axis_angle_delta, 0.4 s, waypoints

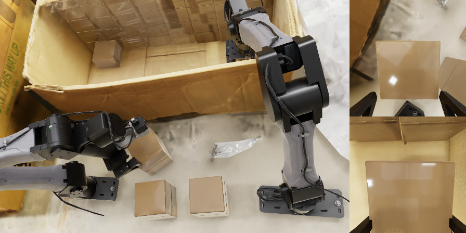R 427 -183 68, 31 -1 -95, 1 -100 2, 78. L 89 130 134, 18 -24 -95, -82 -58 -1, 92. Camera -115 -204 853, 38 27 -88, 10 -96 -25

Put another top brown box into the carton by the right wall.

right position: 0.8 0.0 -1.5; rotation: 0.38 -0.93 -0.01 1.4; gripper: 6.4
left position: 0.3 -0.5 0.2; rotation: -0.87 -0.41 0.26 1.7; gripper: 9.2
